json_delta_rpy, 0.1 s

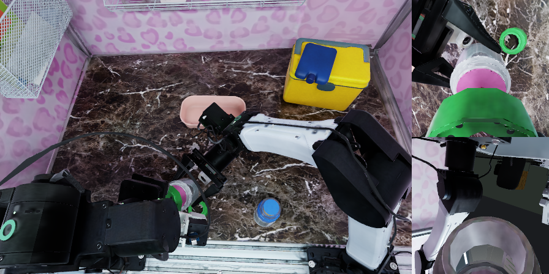R 138 90 150, -69 70 -18, -68 -72 -15, 66. L 85 117 252, 40 -19 -90, -89 17 -43, 68. Camera -4 -8 699, 46 9 -88, 4 -100 -8

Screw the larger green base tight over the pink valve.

{"right": {"grip": 0.26}, "left": {"position": {"x": 0.0, "y": -0.2, "z": -0.4}, "rotation": {"roll": -1.6, "pitch": 0.6, "yaw": 3.1}, "grip": 0.29}}
